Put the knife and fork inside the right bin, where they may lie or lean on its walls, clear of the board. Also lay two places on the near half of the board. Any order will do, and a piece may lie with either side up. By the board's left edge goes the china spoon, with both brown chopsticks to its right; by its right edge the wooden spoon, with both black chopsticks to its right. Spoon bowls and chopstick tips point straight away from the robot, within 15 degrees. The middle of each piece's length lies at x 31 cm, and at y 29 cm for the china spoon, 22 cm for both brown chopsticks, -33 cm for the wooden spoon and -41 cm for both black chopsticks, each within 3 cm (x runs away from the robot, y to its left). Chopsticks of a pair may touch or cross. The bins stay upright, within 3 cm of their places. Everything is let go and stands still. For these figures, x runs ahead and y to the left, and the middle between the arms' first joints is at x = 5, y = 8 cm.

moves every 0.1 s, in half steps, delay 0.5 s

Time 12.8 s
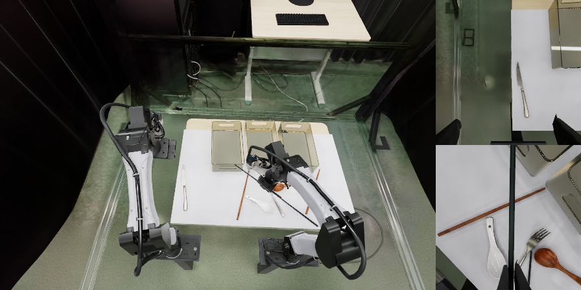C556 R545716349478595521567499574006 L446671361501589545600502494092

R577518479496516501495
R575518479496516501495
R575518479496516501495
R573518480494516501495
R574518482494516501495
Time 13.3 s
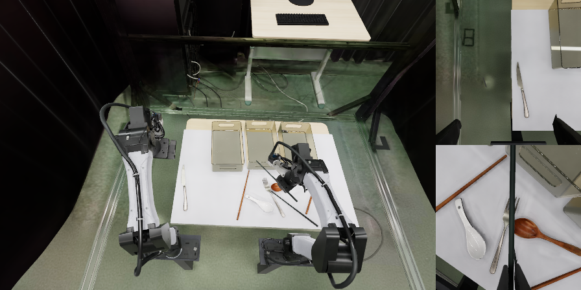C556 R564716348483595525581499559006 L446671361501589545600502494092

R575518486494516501495
R576514491496516501495
R579508497498514500495
R579504499500514500495
R582504500500514500495
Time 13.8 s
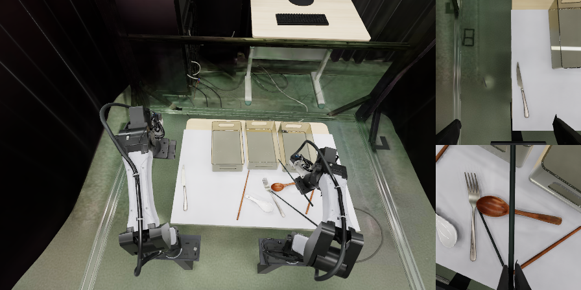C556 R582716346489595528591498541006 L446671361501589545600502494092

R582506500500514502495
R582508500500514502495
R582514500500514500495
R582516502502514500495
R582526502502514500495
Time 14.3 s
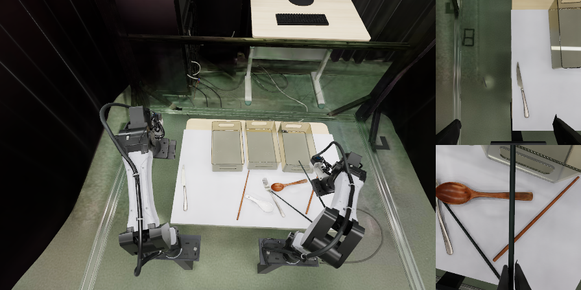C556 R600717343493596527597500524006 L446671361501589545600502494092

R582532500502512500495
R569550501500512500495
R562562502500510500495
R543574500498508502495
R526580495497508505495
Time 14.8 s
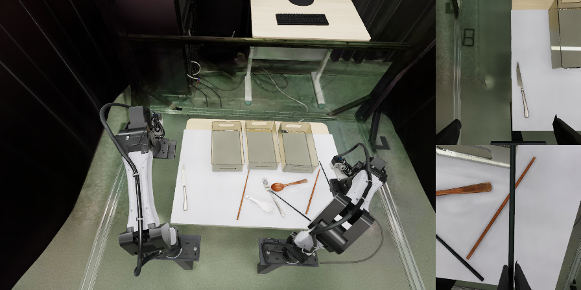C556 R619719342498596528600500506006 L446671361501589545600502494092

R508572490495506507495
R491572487494504509495
R489568488493502507495
R486564489494500509495
R485560487494500509495
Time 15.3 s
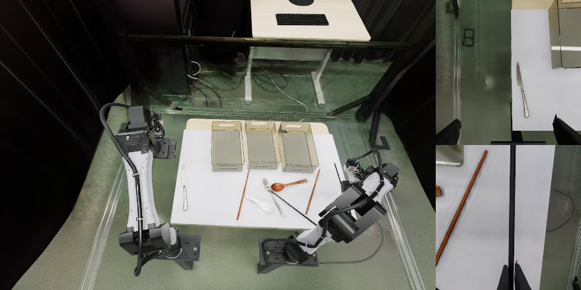C556 R633726344504595531600497498006 L446671361501589545600502494092

R485554487495500507495
R485546487495500507495
R483544487493500507495
R486546489495500507495
R486548489495500507495
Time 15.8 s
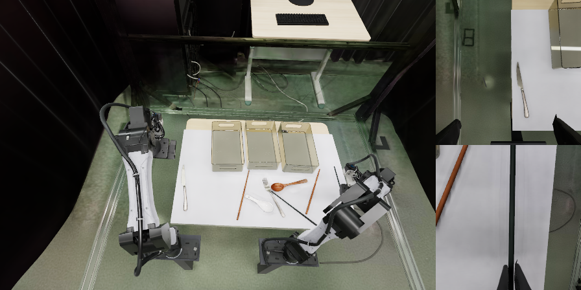C556 R634735344504595531600497496006 L446671361501589545600502494092

R483550487494500509495
R483542487494500509495
R483536487493500507495
R483532487495500507495
R483530487495500507495
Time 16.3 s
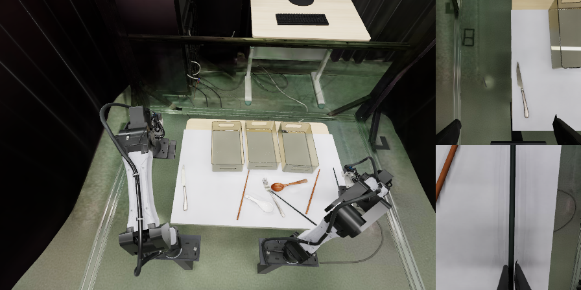C556 R635738344505595531600497496006 L446671361501589545600502494092

R483530487495500507495
R484530489495500507495
R488524490495500505495
R493514493
R497506496
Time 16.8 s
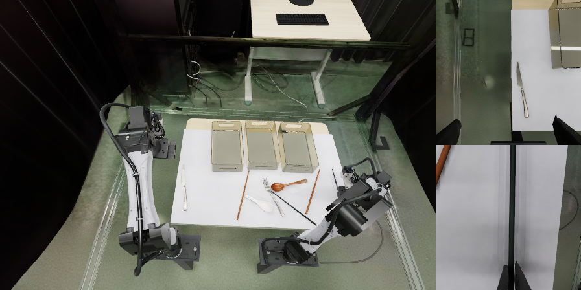C556 R635740344504595531600498496006 L446671361501589545600502494092

hold
hold
hold
hold
R502500500500500500514
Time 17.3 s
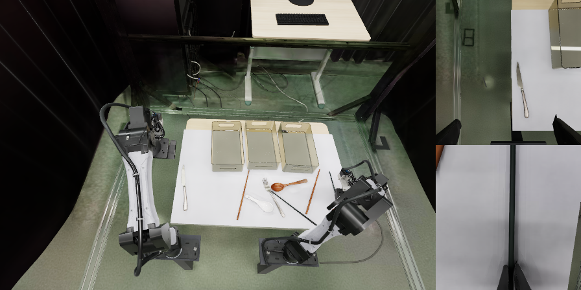C556 R633744342501596529600500496006 L446671361501589545600502494092

R502500500500500500511
R500500500500500500508
hold
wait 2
R507474505505502493500
R514448509511502484500
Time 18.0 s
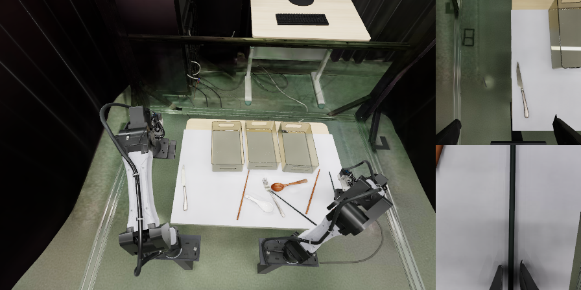C556 R632744342501596529600500496016 L446671361501589545600502494092

R510428508509504486500
R504412509508504488500
R478426512505512493500
R466436523505520493500
R444450525504530497532
R425468514501540504532
R420484507497546507515
R424488507497550507500
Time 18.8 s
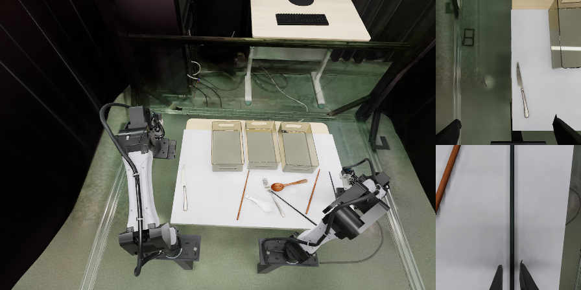C556 R632738342504595530600498493016 L446671361501589545600502494092

R428494506499550504500
R434502505498548502500
R448514504500538500500
R467520506504530497500
R482512503504520497500
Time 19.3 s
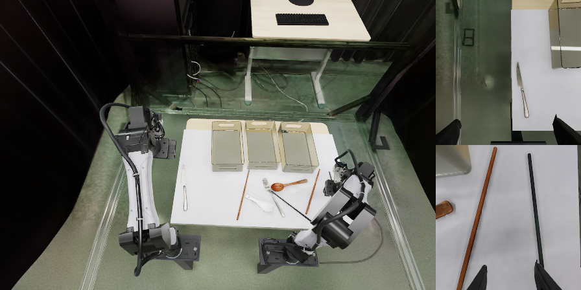C556 R619732346509595529597498477047 L446671361501589545600502494092

R492512502504512497500
R499512504503506495500
R498518502
R496518501
R496520499
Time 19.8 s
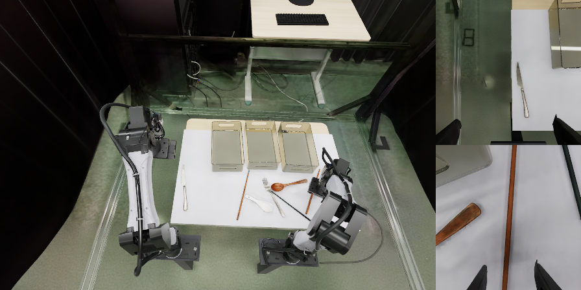C556 R607737347511596524590500457047 L446671361501589545600502494092

R496512499
R496510501
R498512502
R496514501
R496514499
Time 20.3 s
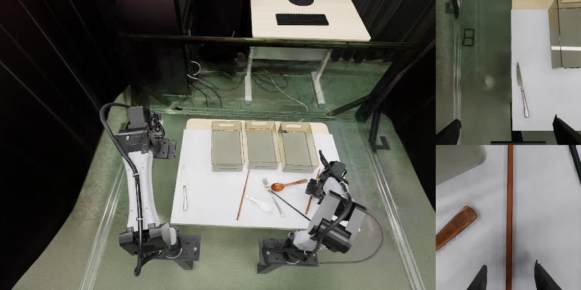C556 R607741348513596526588500453047 L446671361501589545600502494092

R496506501
R496502503
R496502501
R496502501
R496502501
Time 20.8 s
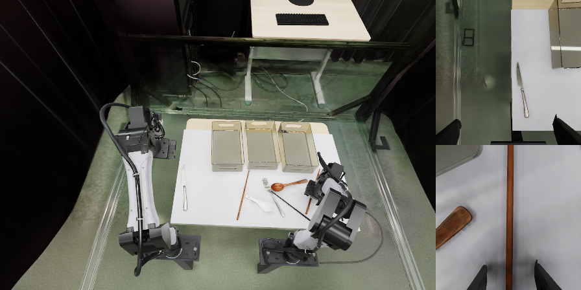C556 R606744348513596525588500453047 L446671361501589545600502494092

R496502501
R496502501
R496502501
R496502501
R496502501
R496502501
R496502501
R496502501
R496502501500500500460
R496502501500500500460
R499502496498500500475
R501502494498500498493
R503502495498500498494
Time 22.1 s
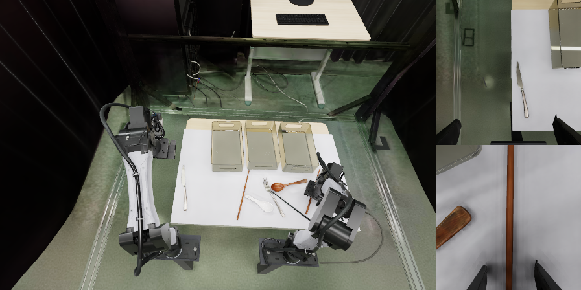C556 R607744348514596525588500453047 L446671361501589545600502494092

R503502495498500498494
R503502495498500498494
R507478503507500495494
R512454512516500489494
R505434503507500495494
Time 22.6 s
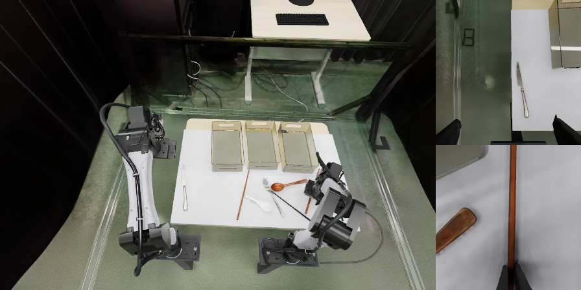C556 R606744348513596526588500453007 L446671361501589545600502494092

R498418500496498503494
R503430514
R515440538513498495494
R512456532515498495494
R509464525514498497494
R509464527514498497494
R507464527514498497494
R505468524512498498494
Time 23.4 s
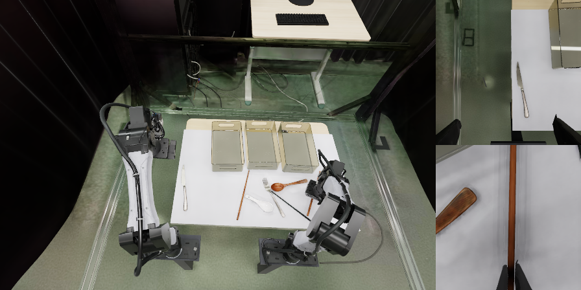C556 R605739344512597519588498453007 L446671361501589545600502494092

R501478516508498498494
R498490509
R496498503
hold
hold
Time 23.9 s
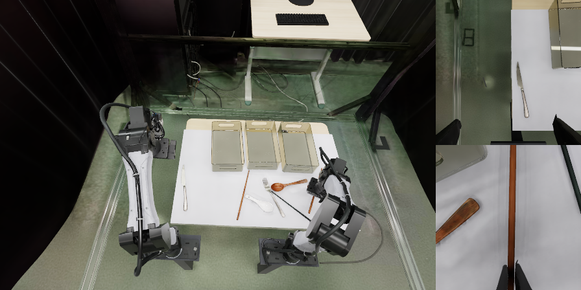C556 R606736346514596522588498453007 L446671361501589545600502494092

hold
hold
R500478500 L485516495498496498500
R500456500 L471530489496492499500
R503430506504496497494 L459546486495488497500
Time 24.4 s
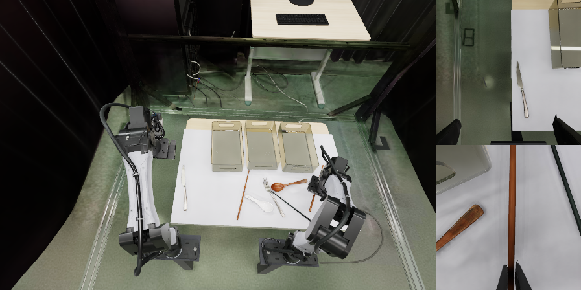C556 R606734348514596525588499453006 L446671361501589545600502494092

R502420510506494497494 L451548481497486496500
R485430509506494497494 L451550477495482497500
R471442508504494497494 L451550477495482495500
R446460506502492500494 L451552479495480495500
R434470507 L449552479495478497500
R425482504500498500494 L451552479493476497500
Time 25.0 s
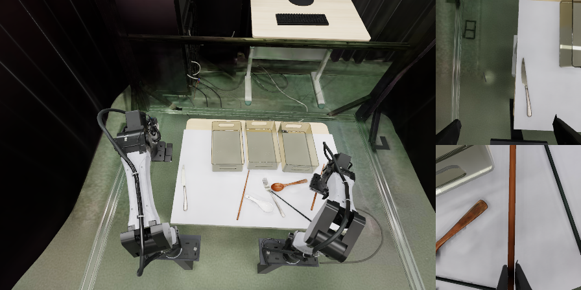C556 R605726347513596523589499453007 L441678360499591541600501500092

R425490504500502498494 L449552479493474497500
R427496502499504496494 L445554478494472499500
R426502498499506496494 L442558477492470500500
R427508494497506496494 L442560477490470500500
R429514491495506497494 L441562477489470498500
